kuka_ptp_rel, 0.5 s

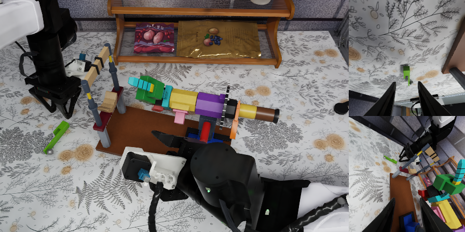R joints 66 79 31 29 21 -36, 219 32 152, 69 65 -32, 66 -37 65, 50. L joints -8 129 109 -84 -2 18, 377 262 61, -23 7 -97, -44 -90 3, 46. Camera -30 4 590, 59 -2 -81, -2 -100 1

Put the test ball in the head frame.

R: GRIP(49.4)
L: PTP_REL {A1 -0.53, A2 0.32, A3 -4.29, A4 4.36, A5 -1.80, A6 -1.94}
L: GRIP(46.3)
